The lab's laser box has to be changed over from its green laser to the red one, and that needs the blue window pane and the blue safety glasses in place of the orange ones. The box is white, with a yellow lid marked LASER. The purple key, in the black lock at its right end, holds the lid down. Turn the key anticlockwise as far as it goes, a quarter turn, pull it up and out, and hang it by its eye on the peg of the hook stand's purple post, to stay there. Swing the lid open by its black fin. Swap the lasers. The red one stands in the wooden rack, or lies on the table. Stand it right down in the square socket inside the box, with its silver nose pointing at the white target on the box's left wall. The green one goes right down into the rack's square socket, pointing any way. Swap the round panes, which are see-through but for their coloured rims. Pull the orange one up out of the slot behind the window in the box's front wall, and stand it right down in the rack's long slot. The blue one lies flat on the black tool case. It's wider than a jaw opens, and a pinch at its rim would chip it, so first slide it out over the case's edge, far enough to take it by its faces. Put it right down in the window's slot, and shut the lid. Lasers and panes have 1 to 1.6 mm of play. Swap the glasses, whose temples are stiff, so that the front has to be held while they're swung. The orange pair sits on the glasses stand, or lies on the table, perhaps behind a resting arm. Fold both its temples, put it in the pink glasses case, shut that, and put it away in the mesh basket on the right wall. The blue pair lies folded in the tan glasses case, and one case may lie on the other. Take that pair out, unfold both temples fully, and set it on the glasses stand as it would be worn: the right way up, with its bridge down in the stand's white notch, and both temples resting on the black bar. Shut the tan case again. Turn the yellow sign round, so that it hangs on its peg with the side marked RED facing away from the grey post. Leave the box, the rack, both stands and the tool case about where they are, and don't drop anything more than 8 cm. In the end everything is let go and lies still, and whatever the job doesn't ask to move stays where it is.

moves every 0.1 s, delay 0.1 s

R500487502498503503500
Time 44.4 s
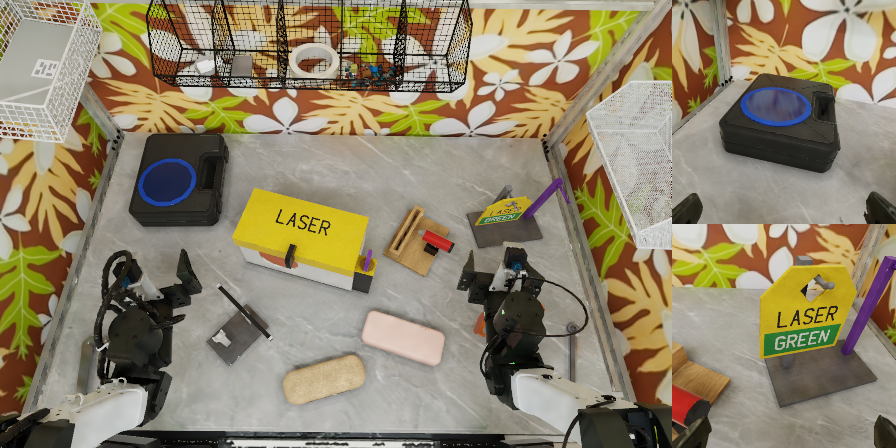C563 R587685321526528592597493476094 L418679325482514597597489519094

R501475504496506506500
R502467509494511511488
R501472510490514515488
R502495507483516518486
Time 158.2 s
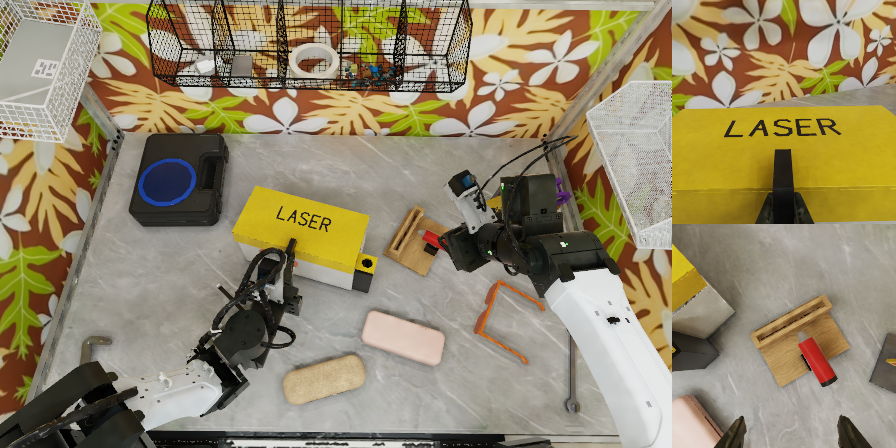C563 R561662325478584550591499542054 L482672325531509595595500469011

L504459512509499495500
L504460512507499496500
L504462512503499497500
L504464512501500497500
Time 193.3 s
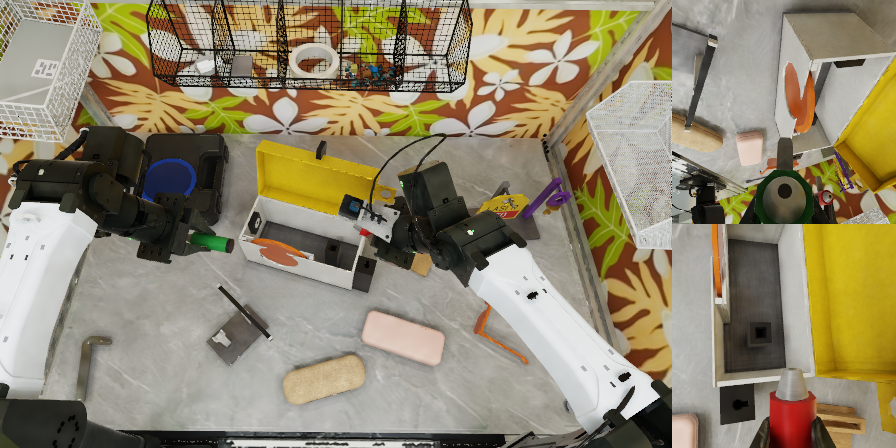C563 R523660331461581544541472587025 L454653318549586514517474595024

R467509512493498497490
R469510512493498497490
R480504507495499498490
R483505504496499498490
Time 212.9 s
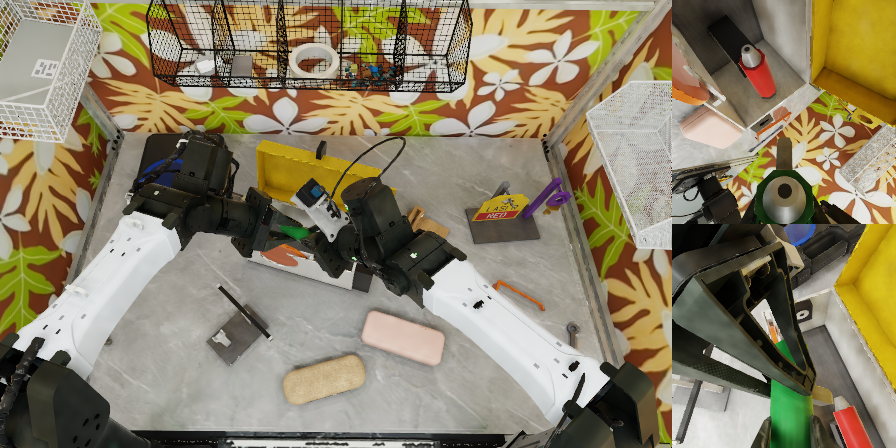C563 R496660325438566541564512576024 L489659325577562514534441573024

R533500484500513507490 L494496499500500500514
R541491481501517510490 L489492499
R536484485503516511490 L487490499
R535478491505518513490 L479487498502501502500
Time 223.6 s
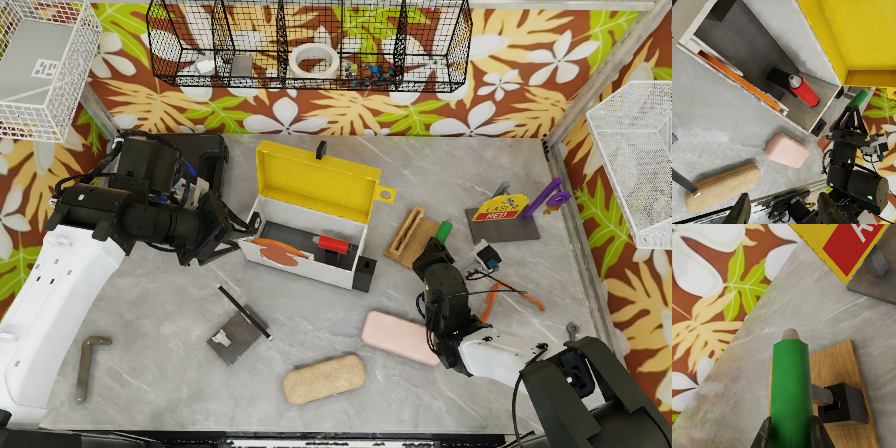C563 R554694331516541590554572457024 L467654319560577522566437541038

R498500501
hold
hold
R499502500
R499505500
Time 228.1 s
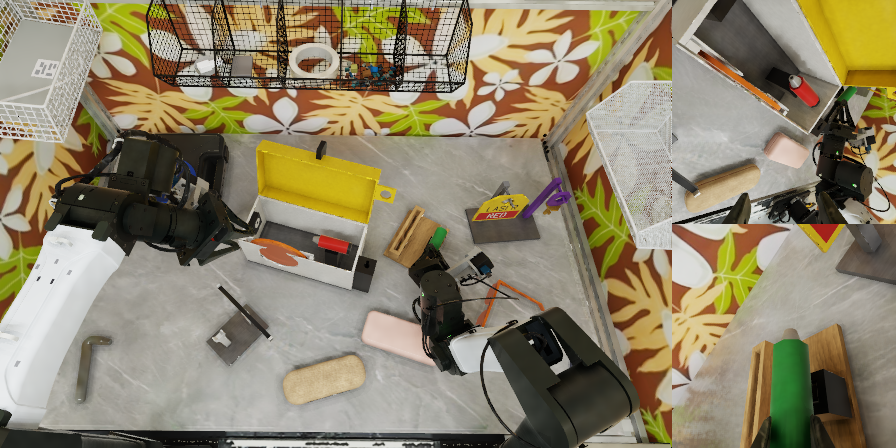C563 R554702331515540590554573458024 L466654319560577522566437540038

R499490494500500500513 L475509516509501515500
R498479488 L467513521511501520500
R497467481500499500500 L465514522512501522500
R493458478501498500500 L465513523513501523500
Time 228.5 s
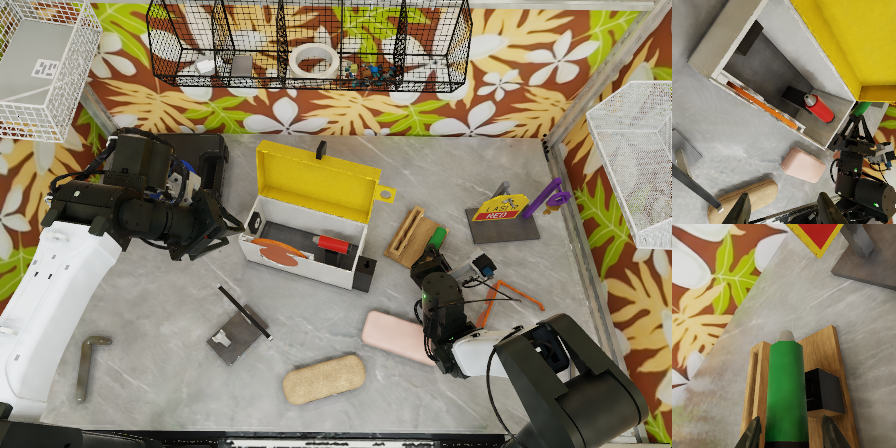C563 R554699329515540590554573458037 L460657323551582527573442536038

R493467478 L470510521512501520500
R487479478498491494500 L467511523513501521500
R481488478497485489500 L463514525513501523500
R475490479498479485500 L459517527514501526500
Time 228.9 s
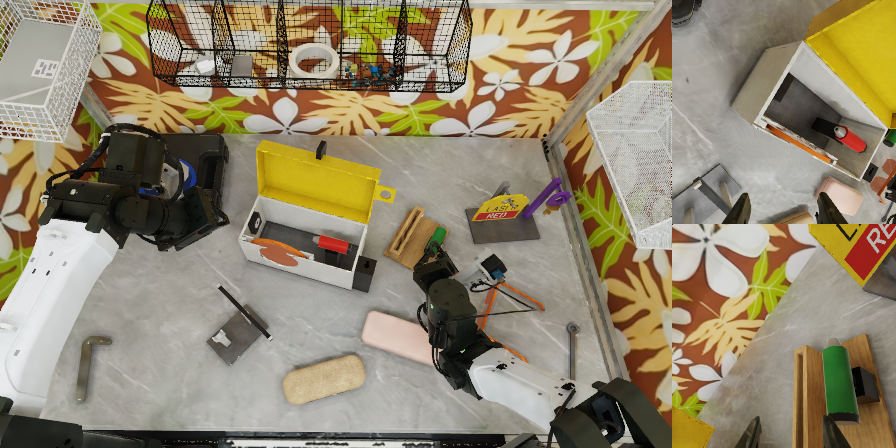C563 R551686324511536593555575464037 L451659329537586536583452528038

R469485483501475485500 L458520527514501527500
R466482486502473485500 L457519528514501528500
R464483486502472484500 L456517529515500528500
R461484486503471484495 L456514531516500528500
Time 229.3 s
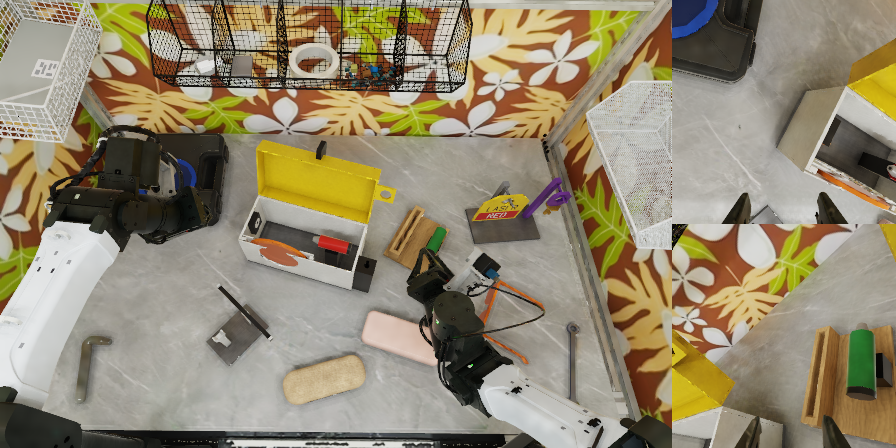C563 R545681320495534594572567480037 L438666337516587548594472520038

R460485487503471484495 L456513531516500528500
R458485489503470485500 L462509527514500524500
R457483491504470485500 L469506524513500520500
R454478493506470486500 L479502517510500514500
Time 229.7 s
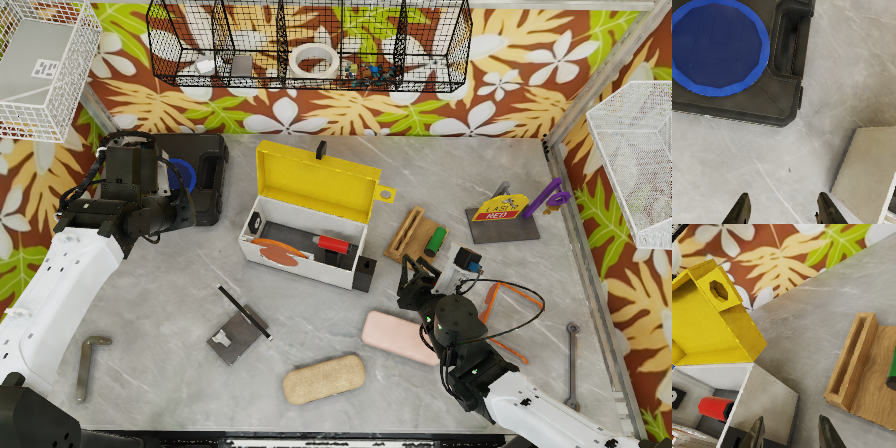C563 R539679317479535591583556498033 L428670343500582557598489517038

R453476493506470487500 L487500511507499509500
R452478494506469487500 L492499507504499506500
R453480495506469487500 L494500504503498504500
R451485496505469487495 L494502503502498503500
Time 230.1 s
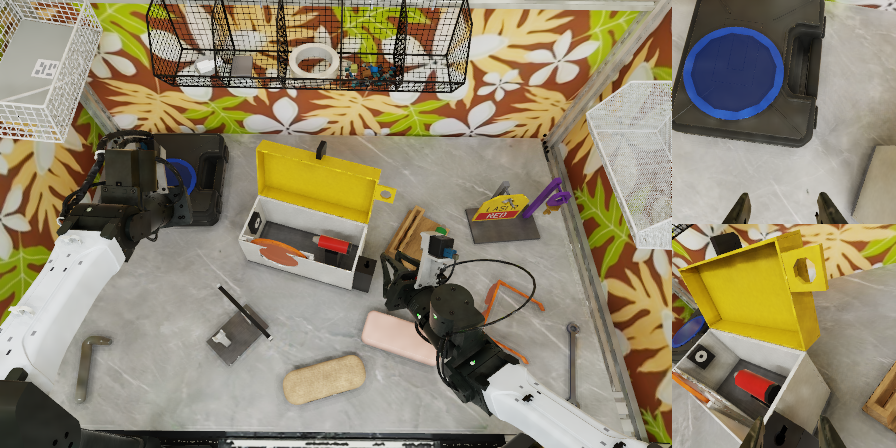C563 R529673318461535585587545522033 L425670347495579561599495515038

R451490495505469486495 L495502502502498503500
R450491496505470486500 L495502502501498503500
R450490496505469487500 L495503501501498503500
R449490497505469487500 L495503501501498503500
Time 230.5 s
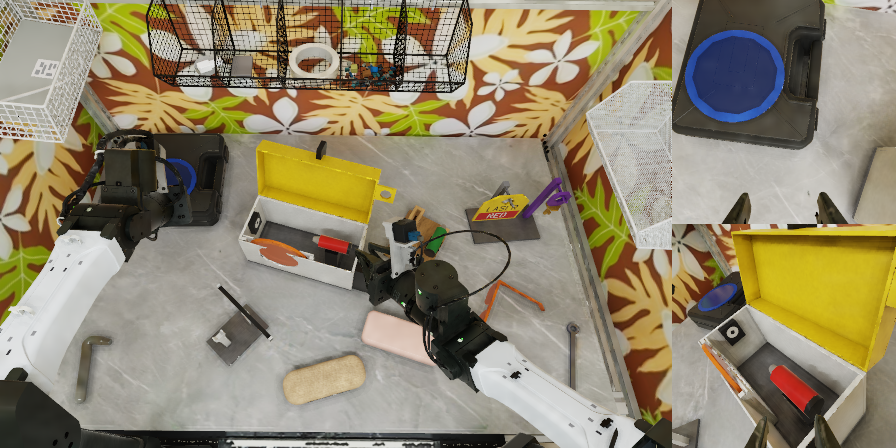C563 R518671322445538574583532545029 L425670347495579562599495515038

R450491498505469487500 L495503501501498503500
R449494497505469487500 L495503501501498502500
R449496498504469487500 L495502501501498502500
R449498498504470487500 L496503501
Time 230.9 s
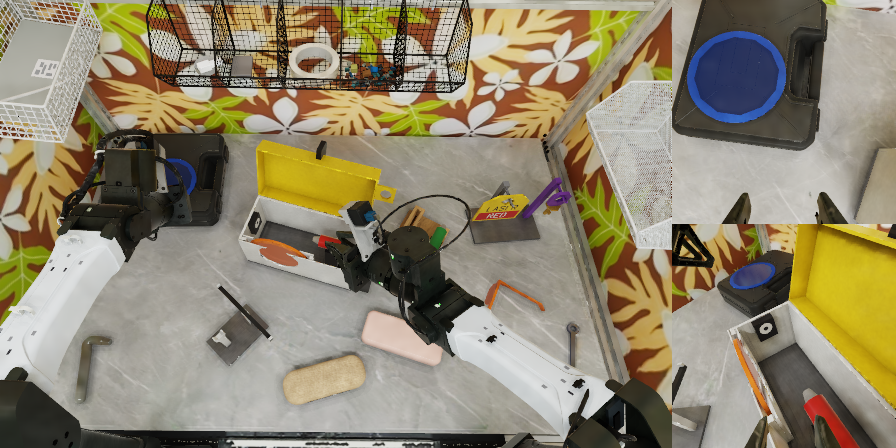C563 R503668328432544558570518569029 L425670347494578562599496515039

R450499498503470487500 L496503500
R465500494502477490500 L497503500
R469501492501478491500 L497503500
R473502492500480492500 L497503500
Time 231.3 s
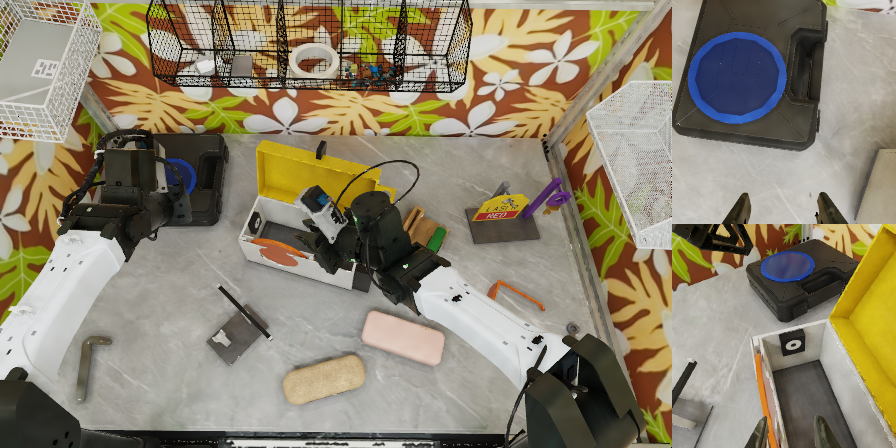C563 R492667333426549546557509582029 L425670347494578562599496515039

R470499495501480493500 L497503500
R475500492500483494500 L497503500
R483505488499487496500 L497503500
R488507487499490497500 L498502500
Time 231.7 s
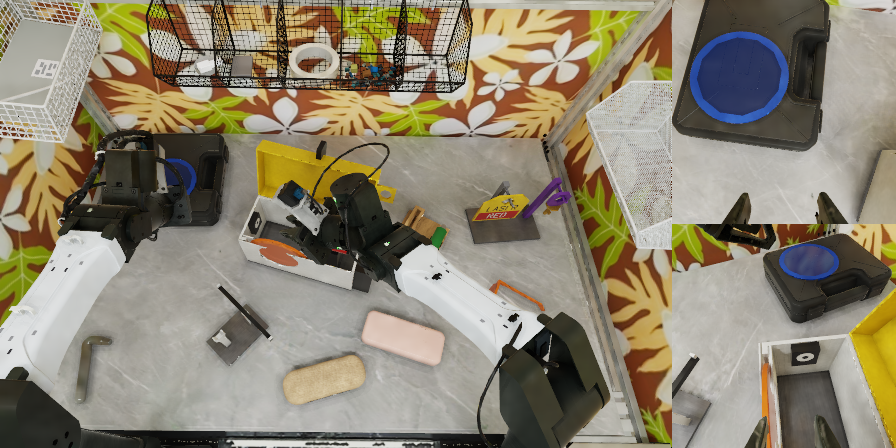C563 R485668336425554537546503589029 L424670347493578562599497515039

R490508489498491499500
R490506491499492500500
R489504492499493500500
R489501493500493501500
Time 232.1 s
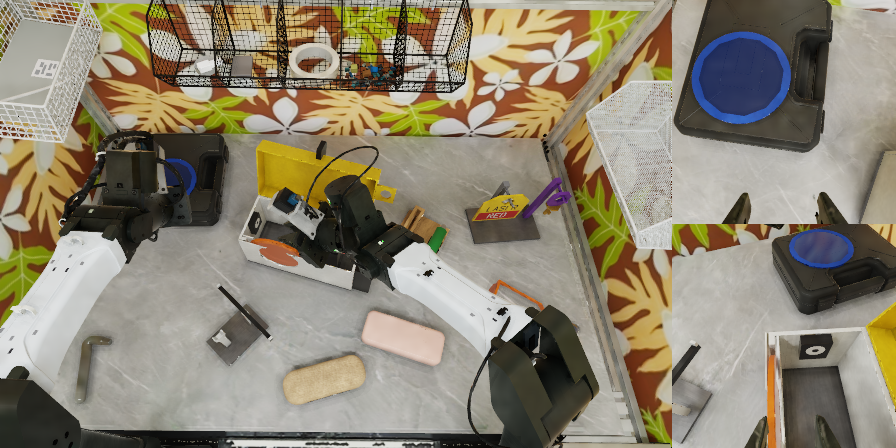C563 R484672335425557534542502591029 L424671347492578562599497516039

R488500493500493501500
R488498493500493502500
R489494493500494502500
R490491493500495503500
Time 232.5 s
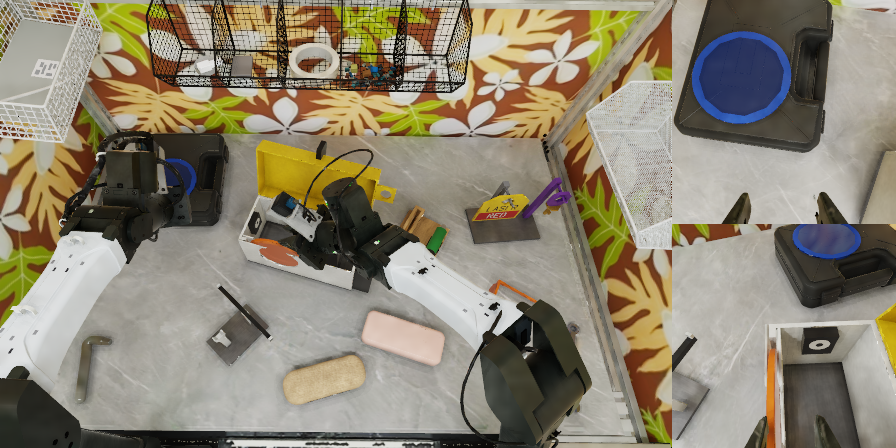C563 R483676335426559532541502591029 L424671347492578562599497516039

R490489494500495503500
R490489494500495503500
R490489494500495503500
R490490493500495503500
R490491493500495503500
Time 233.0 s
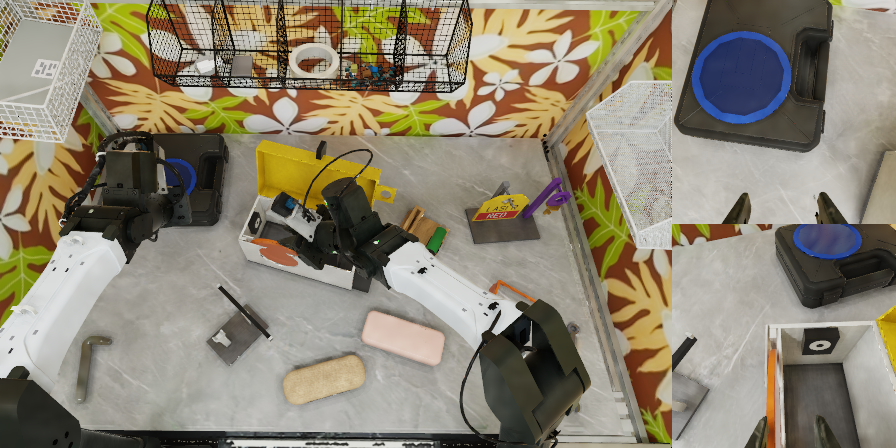C563 R483675335425558532540502592029 L424671347492578562599497516039

R492492494500496502500
R494494495500496502500
R494494496500497502500
R495494496500497502500
R495494496500497502500
R495494496500497502500
R495494496500497502500
R495495496500497502500
R495495496500497501500
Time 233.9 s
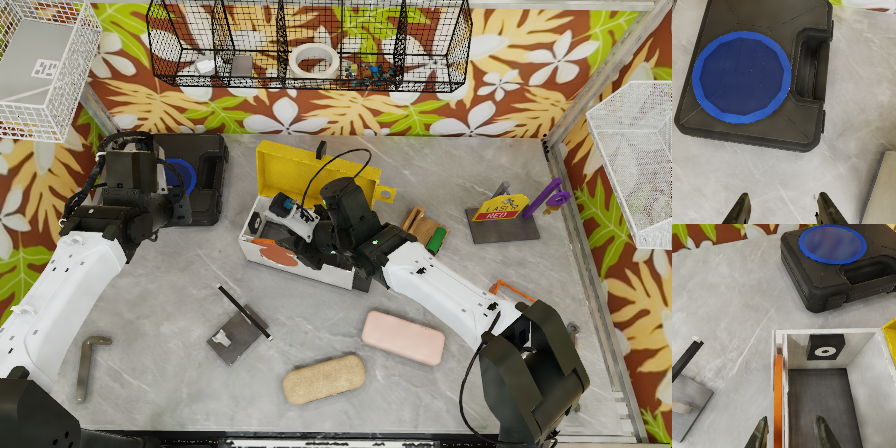C563 R482675335424558530539502592029 L424671347492578562599497516039

R495495497
R496495497
R496497497
R497498496
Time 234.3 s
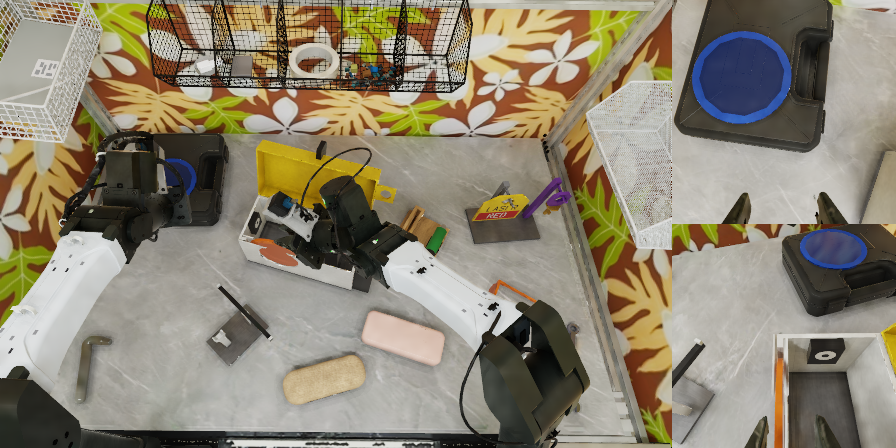C563 R481674335423557530538502593029 L424671347492578562599497516039

R497498496
R497498496
R497498496
R497498496
R497499497
R498500498
hold
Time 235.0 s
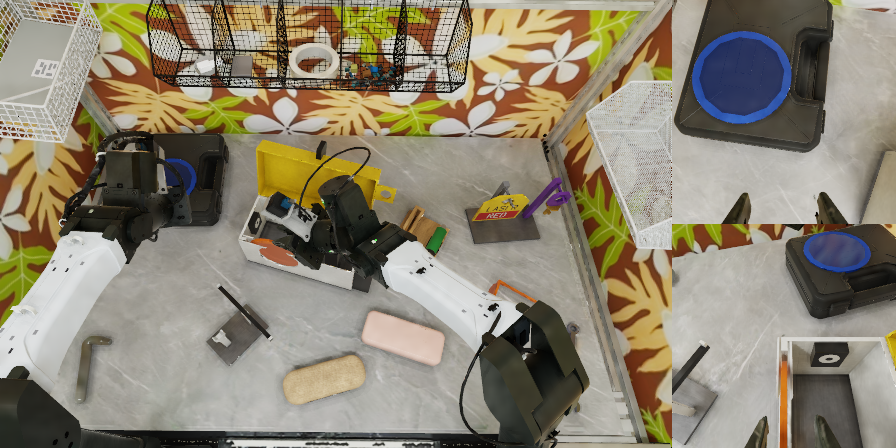C563 R481673334423557529537502593029 L424671347492578562599497516039

hold
hold
hold
hold
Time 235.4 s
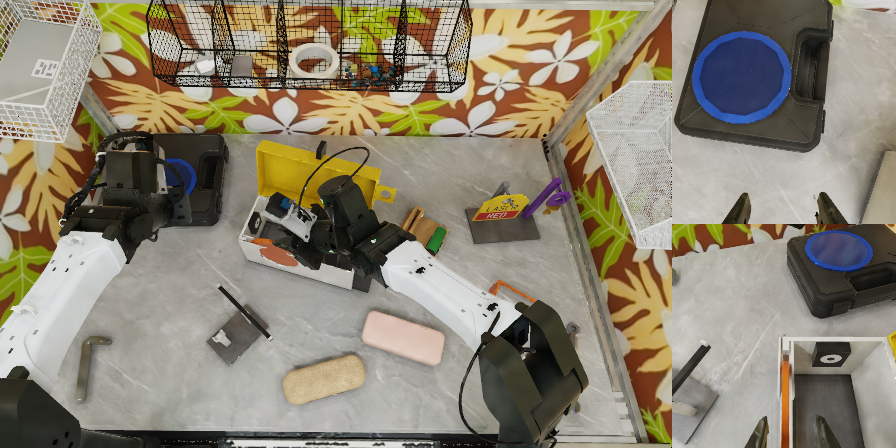C563 R481673334423557529536502593029 L424671347492578562599497516039

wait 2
R500507499
R500512499
R500516498
R500515498
R501516497
R501514498501500501500
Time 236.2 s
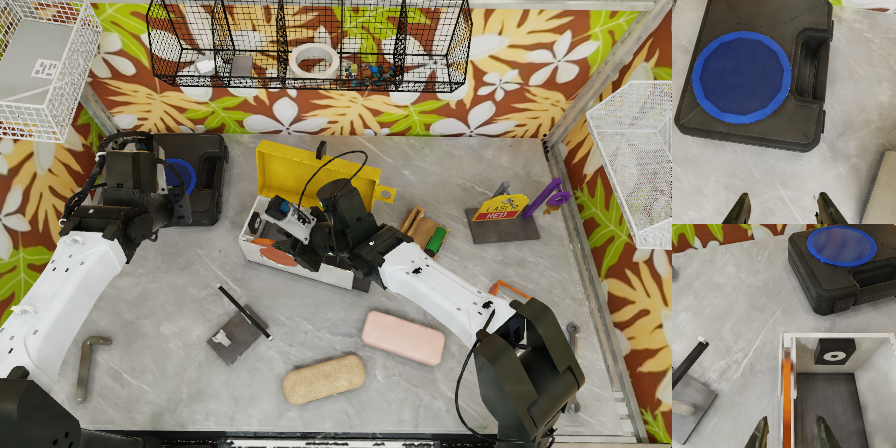C563 R480676334423557528536503593029 L424671347492578562599497516039

R501515498
R501515498
R501515498
R501513498
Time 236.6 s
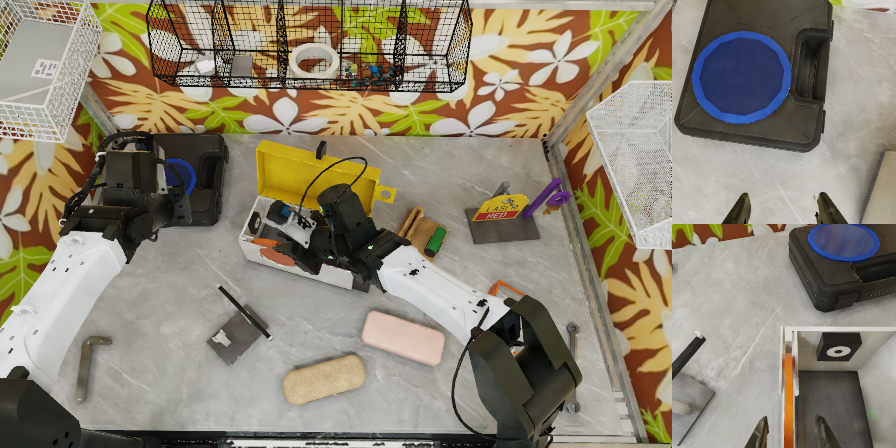C563 R480679334423557528536502593029 L424671347492578562599497516039

R501510498
R501508499
R501506498
R502506498
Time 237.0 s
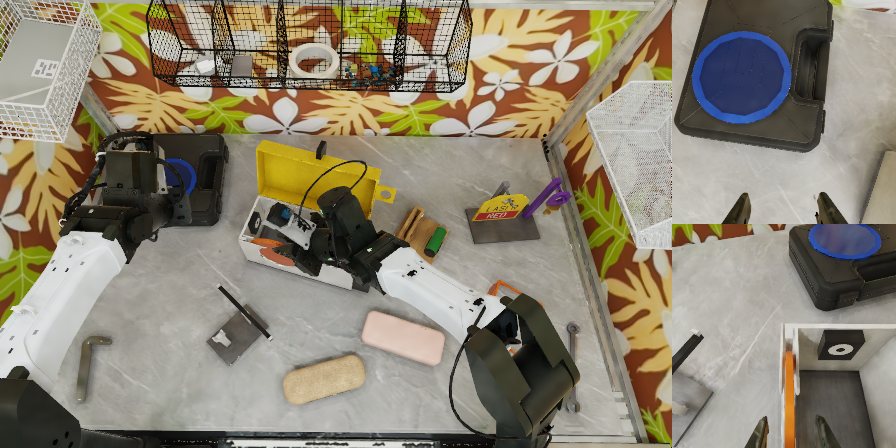C563 R480680334422556529536502593029 L424671347492578562599497516039

R502507498
R502507498
R502507498
R502507498
R502507498
R502506498
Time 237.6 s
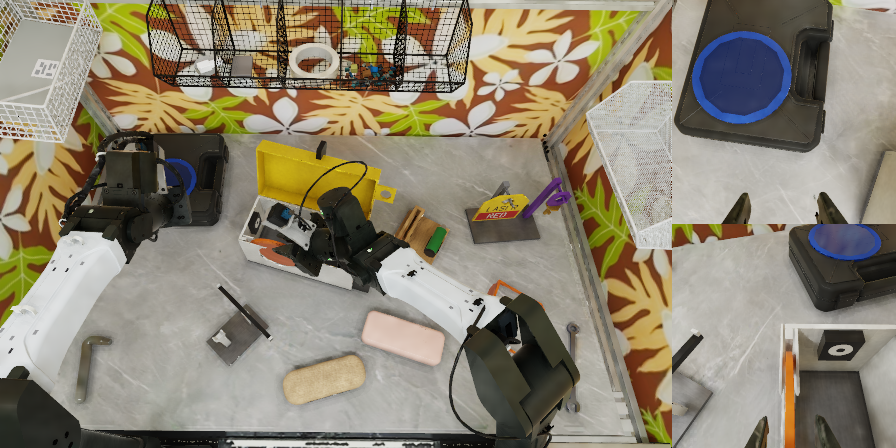C563 R480681334422556529536502593029 L424671347492578562599497516039

R501504499
hold
hold
hold
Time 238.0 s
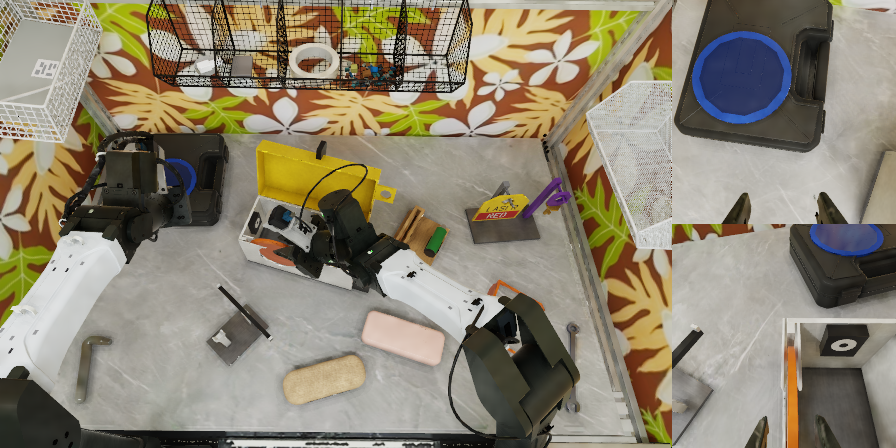C563 R480682333422556529536502593029 L424671347492578562599497516039

R501501500500500500472
R501501500500500500472
R500501500500500500491
hold
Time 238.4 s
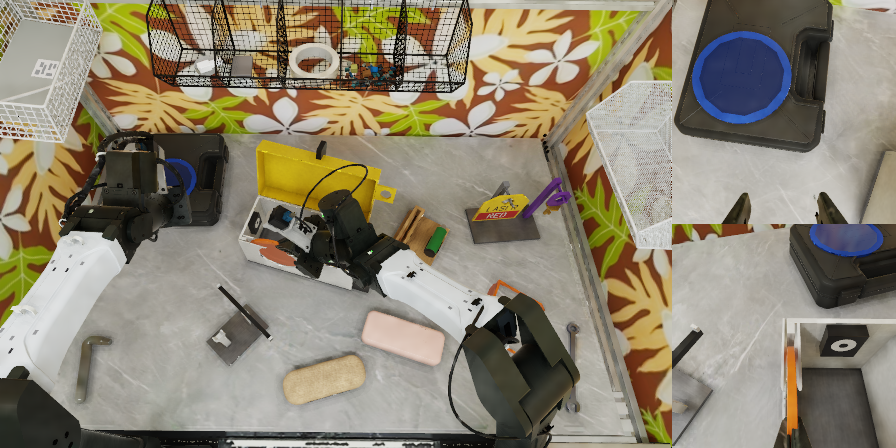C563 R480682333422556529536502593005 L424671347492578562599497516039

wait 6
R501491500
R501481500
R501472500
R501463500
R500450500
R500439500
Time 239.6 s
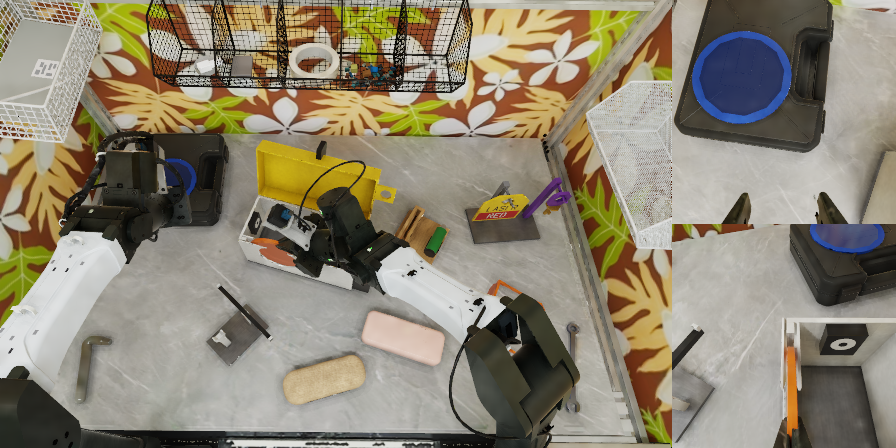C563 R480680333424559528536503593005 L424671347492578562599497516039

R500430499502500503497
R501422498503500504497
R501428498504500505497
R501423498504500507497
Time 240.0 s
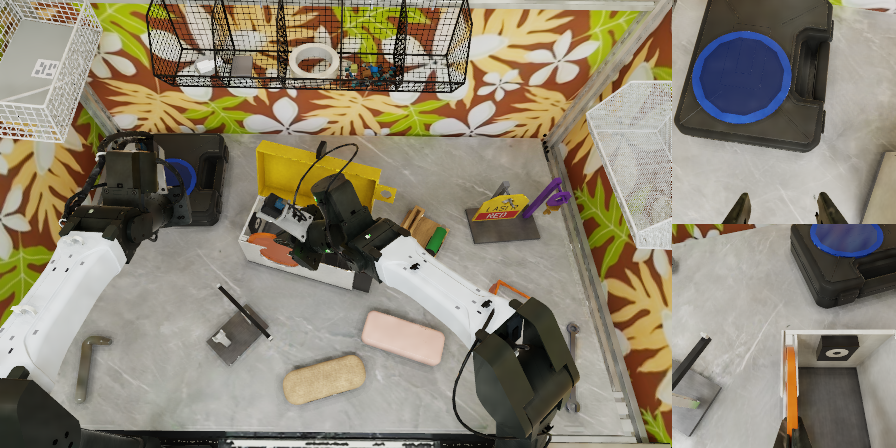C563 R480674334426562526536504593005 L424671347492578562599497516039

R502420498505500507497
R511421495504500506497
R520422492504500506497
R534431489503507504497
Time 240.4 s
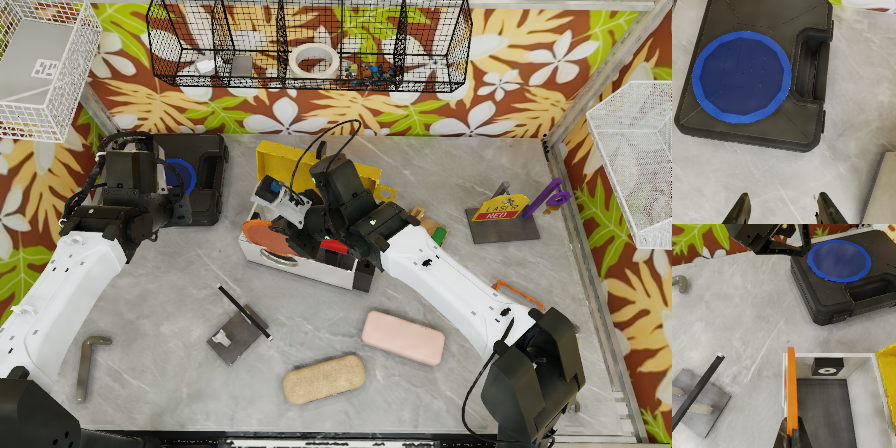C563 R480661334425561526536504593005 L424671347492578562599497516039

R542439487502513503497
R545450488501519501497
R546464491499524499497
R546474496498528498497
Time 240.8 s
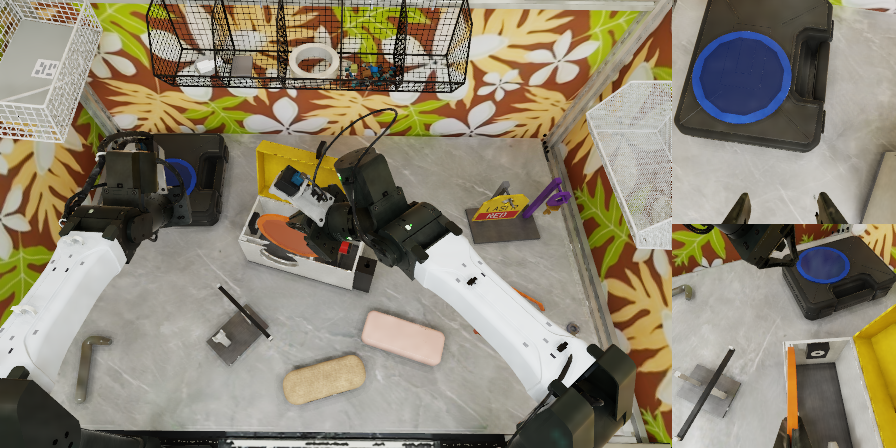C563 R492649328429562535547504588005 L424671347492578562599497516039

R548479498498530497497
R548477499499531497497
R549474499500531498497
R549472500502531499497
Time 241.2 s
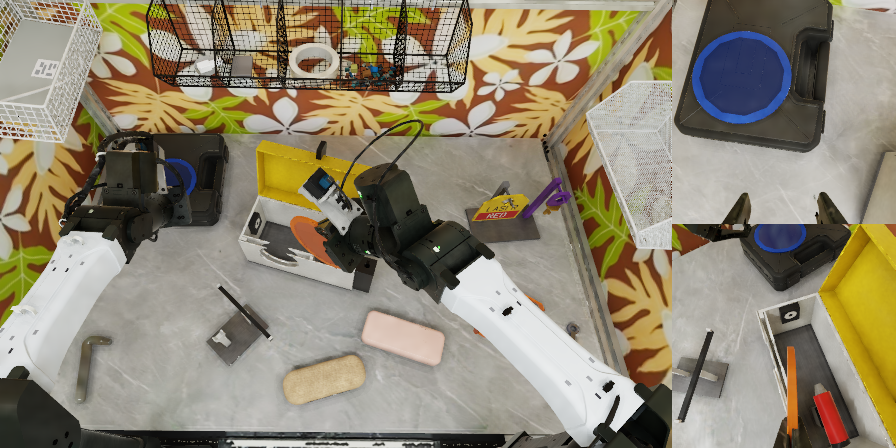C563 R505649324445569547569505573005 L424671347492578562599497516039

R550475498502531499497
R550477498503532499497
R549478498503532500497
R548478498505532500497
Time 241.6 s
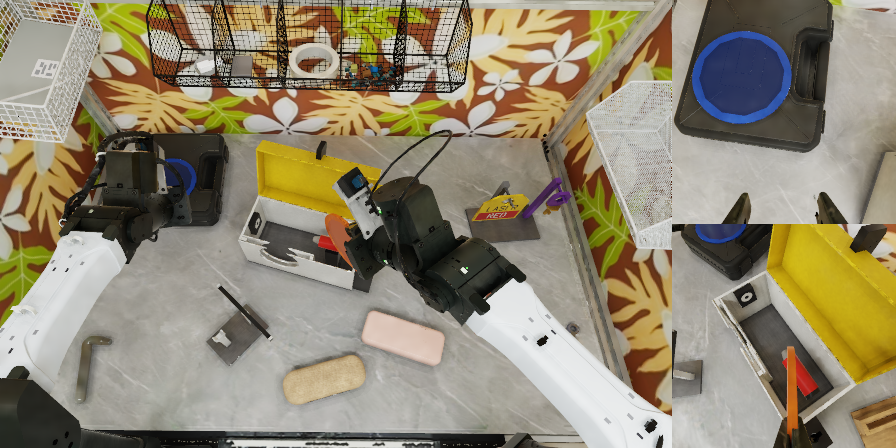C563 R516648321460572557584503554005 L424671347492578562599497516039

R548478498506532500497
R549478499507532500497
R549479499508533501497
R549480501510533501497
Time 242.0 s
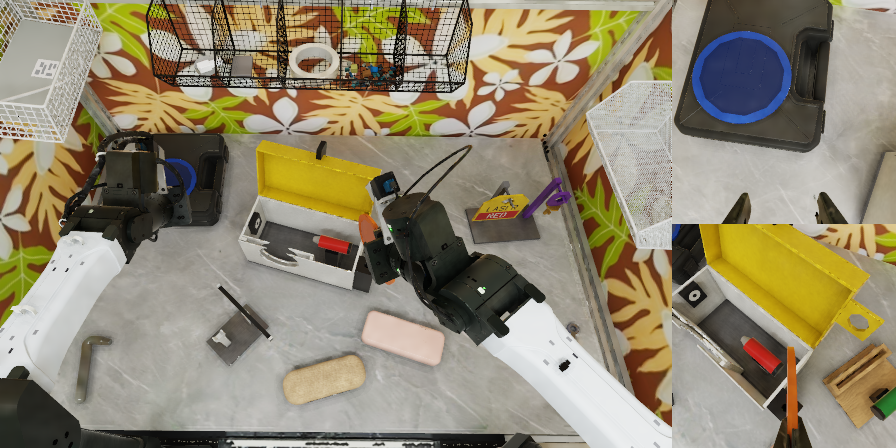C563 R528648318482573566596499527005 L424671347492578562599497516039

R549481501511533501497
R548482504512533501497
R548482506513533501497
R547483507515532501497
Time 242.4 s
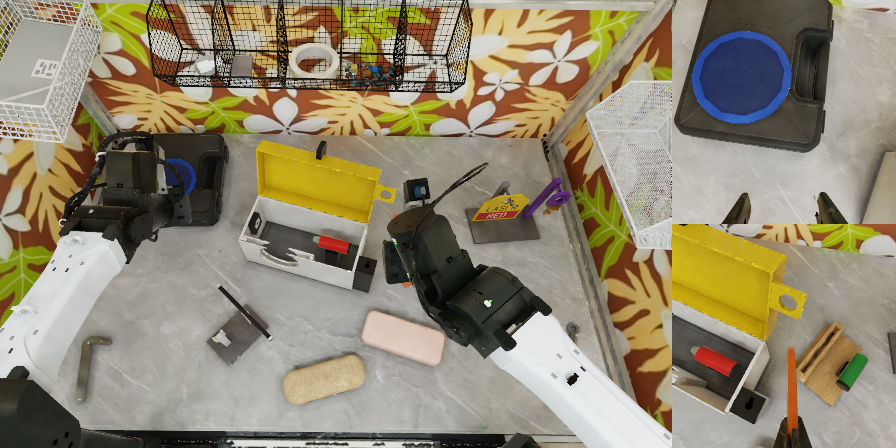C563 R537650316500571571600497503005 L424671347492578562599497516039

R546483509517532501497
R545483513519532501497
R543482517521533502497
R536488526521532502497
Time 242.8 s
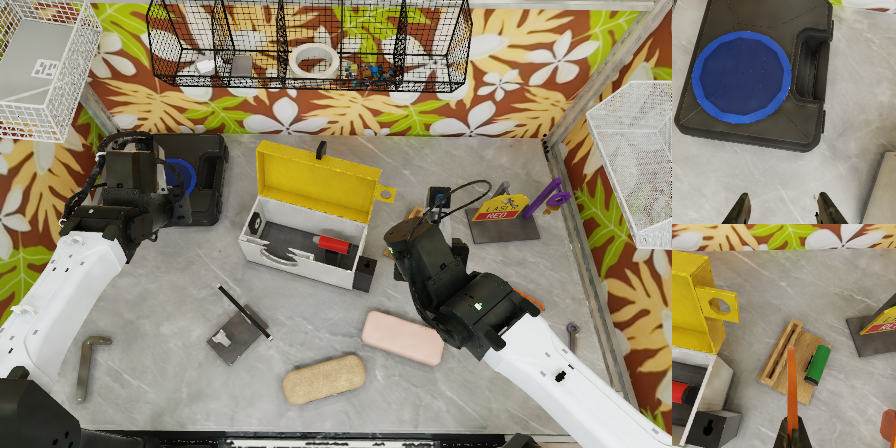C563 R545654317520566573597495478005 L424671347492578562599497516039

R530496534520531501497
R522496529517525501497
R513497529515519501497
R506494531515515501497
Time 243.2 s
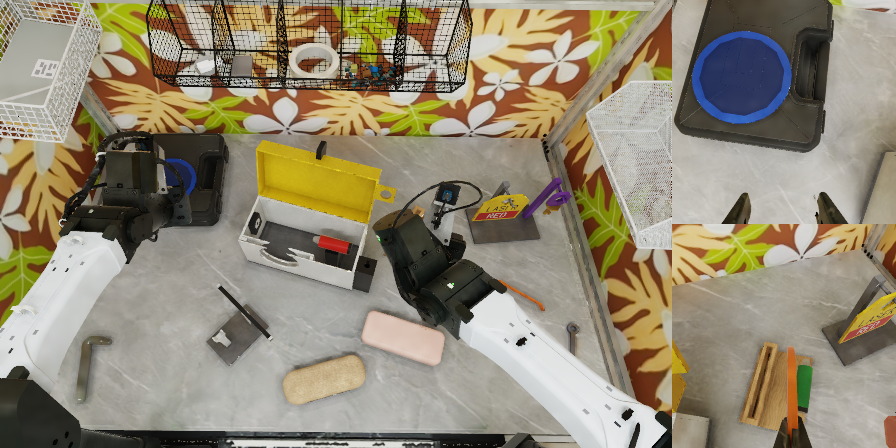C563 R549660324536559572590496457005 L424671347492578562599497516039

R502496537515514501497
R499496538514512501497
R499489535515511502497
R501481530515510502497
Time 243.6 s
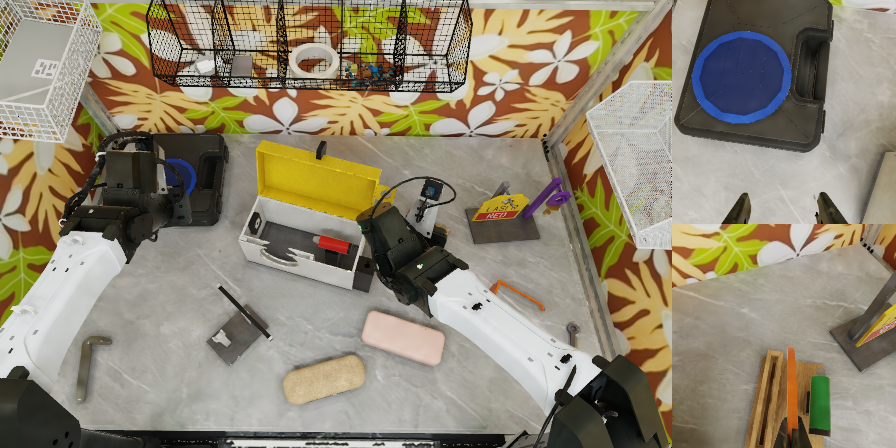C563 R546670332542557570587496451005 L424671347492578562599497516039

R503477526515510502497
R504477523513509501497
R507475517512509500497
R508477513511508500497
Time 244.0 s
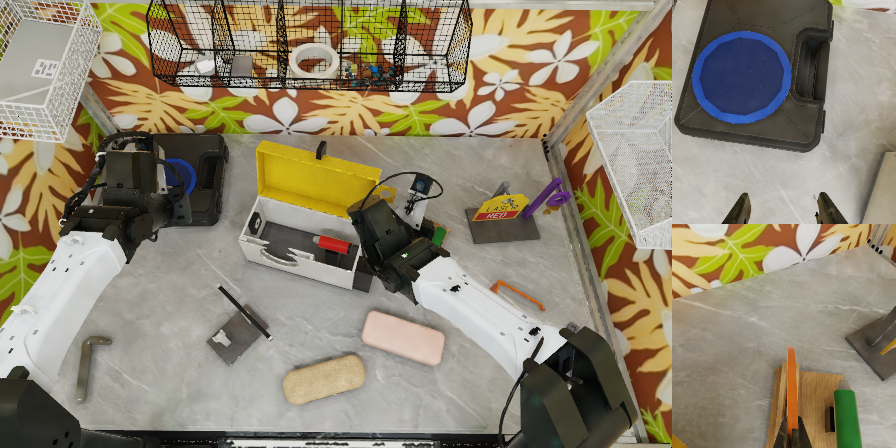C563 R543674338543555571586499449005 L424671347492578562599497516039

R510478510511508500497
R510480509510508500497
R511483508509507500497
R511486506509507499497
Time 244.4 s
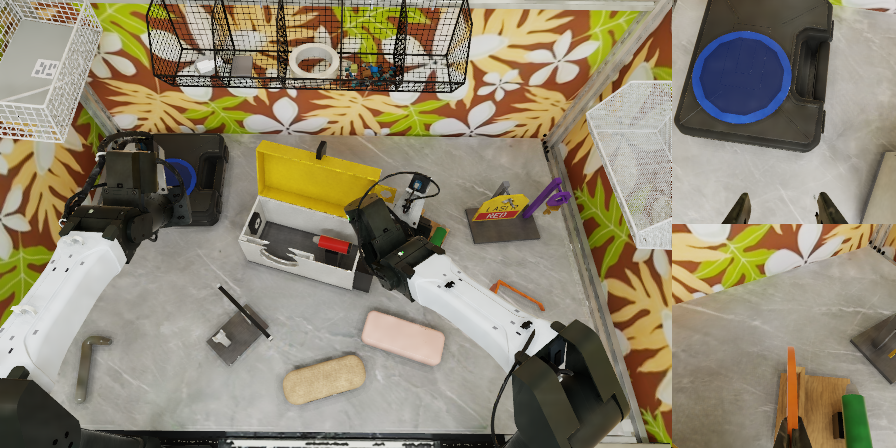C563 R543675340544554572585501448005 L424671347492578562599497516039

R511488506508507499497
R512488504507507499497
R512488503506507498497
R513488502506506498497
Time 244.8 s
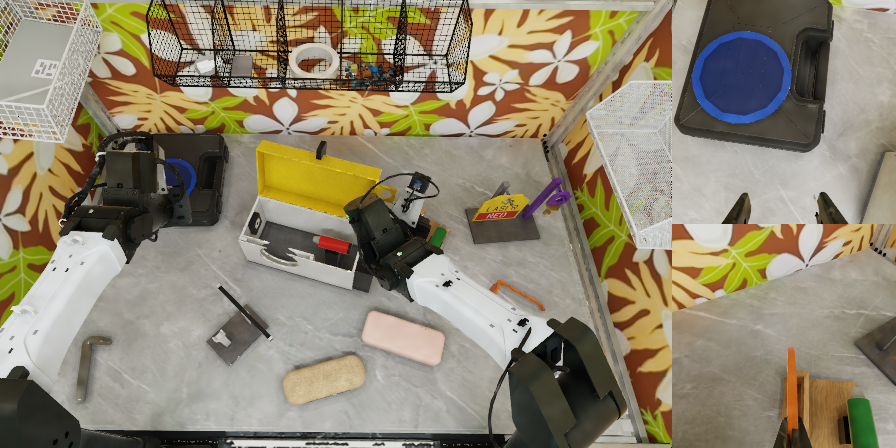C563 R542675341544552573585503447005 L424671347492578562599497516039

R513488502506506498497
R513488502505506498497
R512488501504506498497
R512488501504506498497
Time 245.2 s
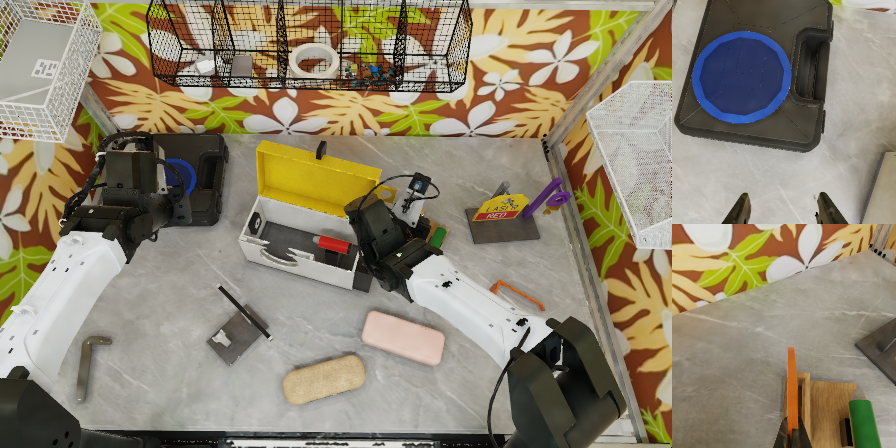C563 R542675341544551574585504447005 L424671347492578562599497516039

R512488501504506498497
R512488501504506498497
R512488501504506498497
R512488501504506498497
R511488501504505498497
R509489501503504498497
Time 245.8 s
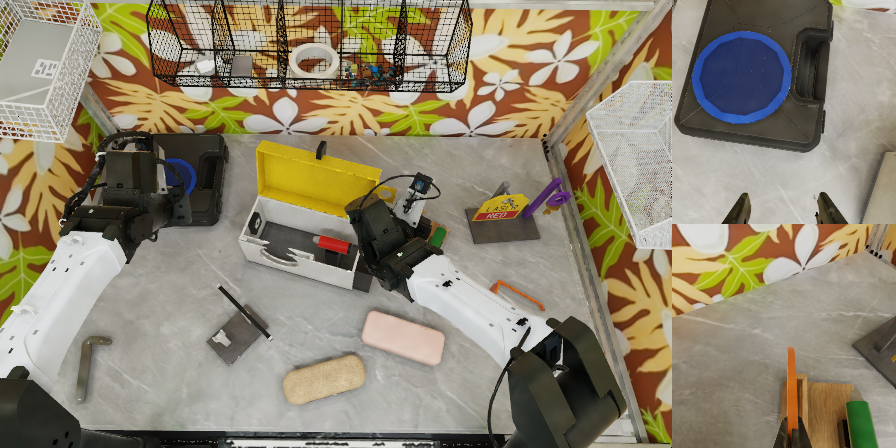C563 R544675341546550573583504445005 L424671347492578562599497516039

R505490501503502499497
R503491501
R502491501
R502491501
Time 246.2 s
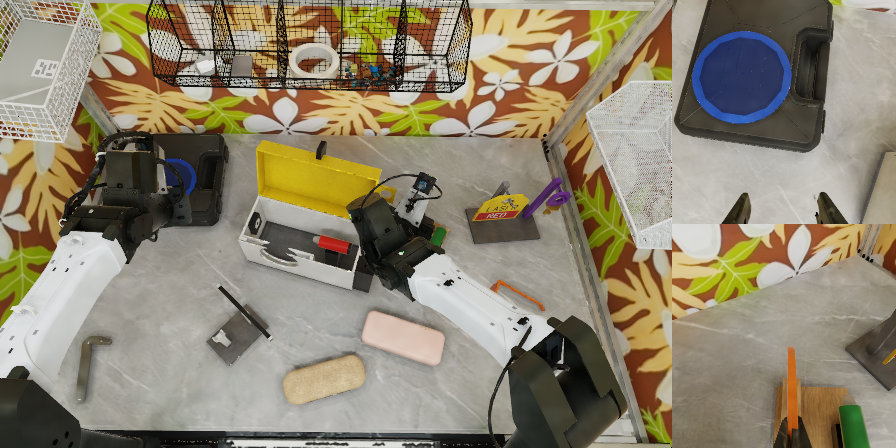C563 R545674341548550573583503444005 L424671347492578562599497516039

R502491500
R502491500
R502491501
R502491501
R502491501
R501491500
R501491501
R501492500
R501492500
R501492500
R501491501
R501491501
R500492501
R500492500
R500492500
R500492501
R500492501
R500492500
R500492501
R500492501
R500492501
R500492501
R500492500
R500492500
R500492501
R500492501
R500493500
R500492501
R500492501
R500493500
R500493500
R500493500
R500493500
R500493500
R500493500
R500494500
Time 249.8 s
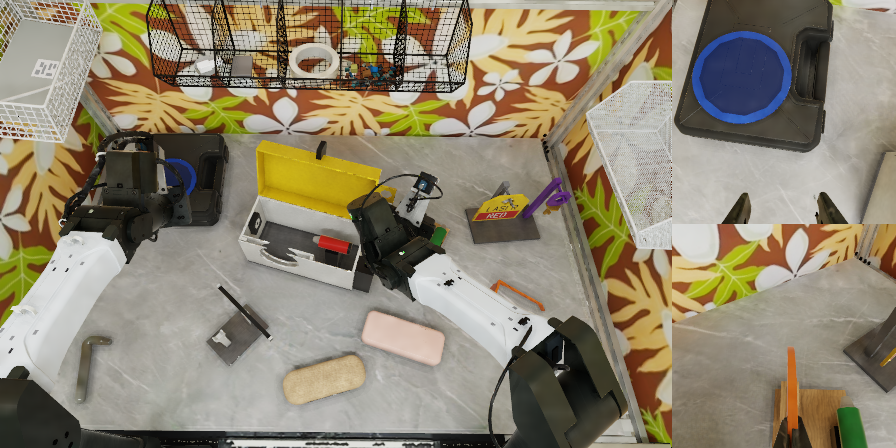C563 R545674341548549573582504443005 L424671347492578562599497516039

R500496500
hold
hold
hold
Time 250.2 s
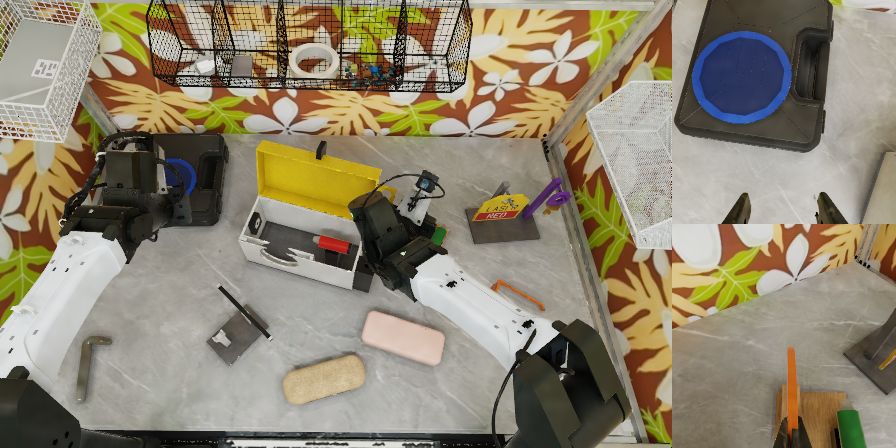C563 R545672341548548574582505443005 L424671347492578562599497516039

hold
R500505500
R500510499500501501497
R500514498
R500516498
R500516499
R500516499500502501497
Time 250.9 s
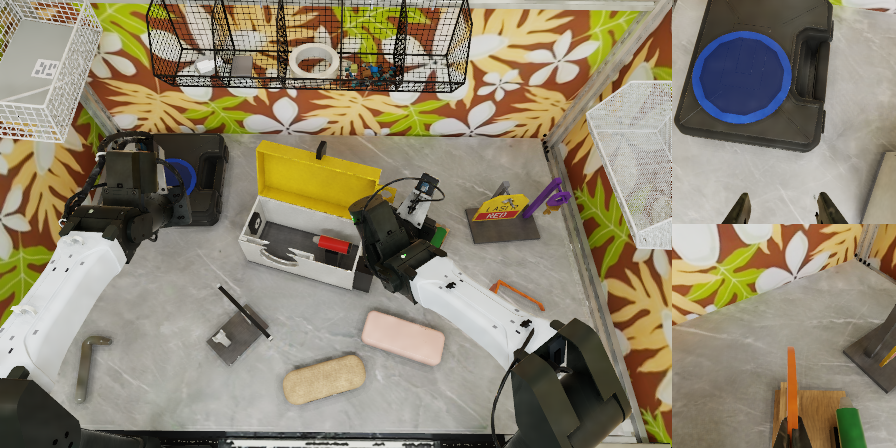C563 R546674341548548574582505443005 L424671347492578562599497516039

R499517499
R499519499500502502497
R500519499
R500519500
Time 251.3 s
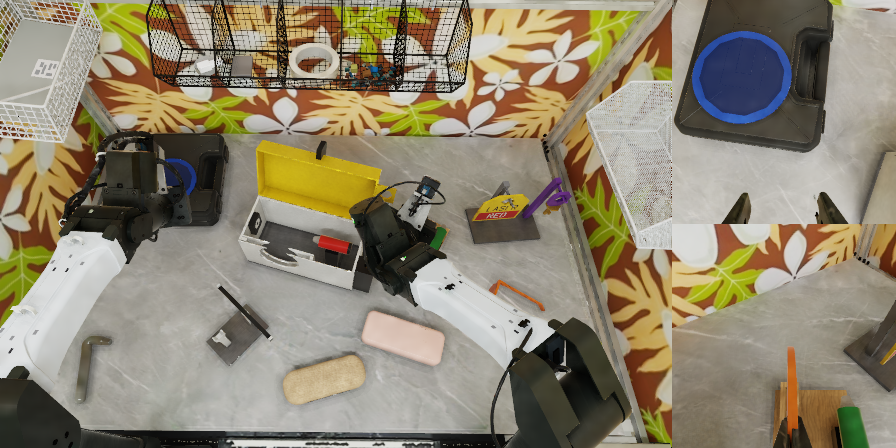C563 R546675341548547574581507442005 L424671347492578562599497516039

R499516500
R498515500
R499516500
R499516500
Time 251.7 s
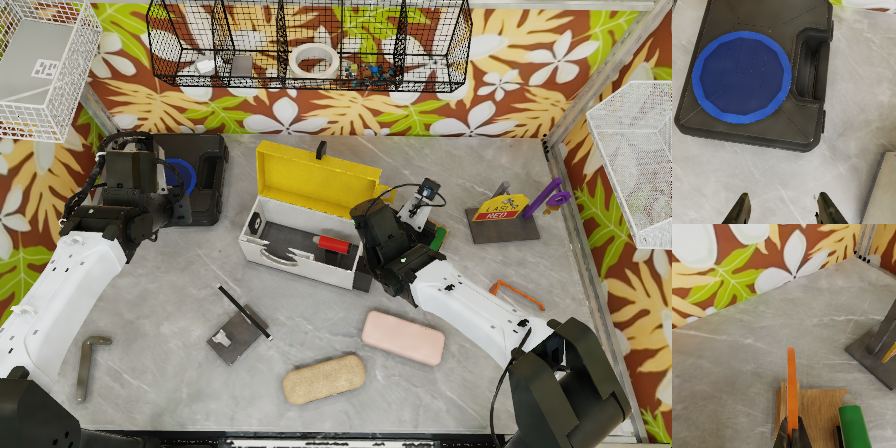C563 R546675341548547574581508442005 L424671347492578562599497516039

R499516500
R499516500
R499516500
R499516500
R499516500
R499516499
R499515499
R498514499
R499514499
